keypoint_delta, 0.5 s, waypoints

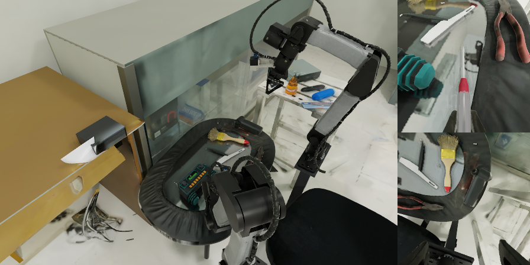R 275 524 845, -28 96 7, 25 0 97, 72. L 96 769 532, 27 54 79, 95 -4 -30, 15. Camera 795, 0 67 74, 100 0 0

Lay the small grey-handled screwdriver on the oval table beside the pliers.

R500500500500500500500500500 L503510501494490507522488500
